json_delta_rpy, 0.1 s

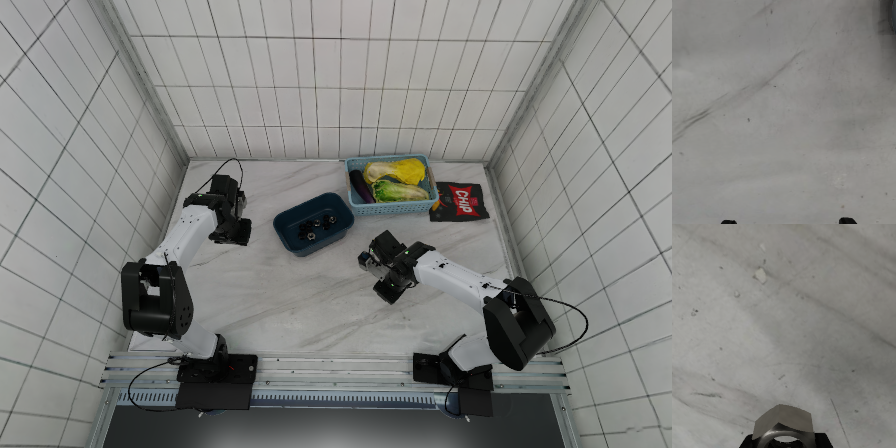R 199 -140 67, 10 12 -99, 76 -64 -1, 24. L 326 277 133, 24 -2 -97, -8 -100 0, 41. Camera -180 -4 992, 55 1 -84, 1 -100 0

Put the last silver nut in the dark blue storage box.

{"right": {"position": {"x": 5.5, "y": 6.3, "z": 4.6}, "grip": 0.00}, "left": {"grip": 0.45}}
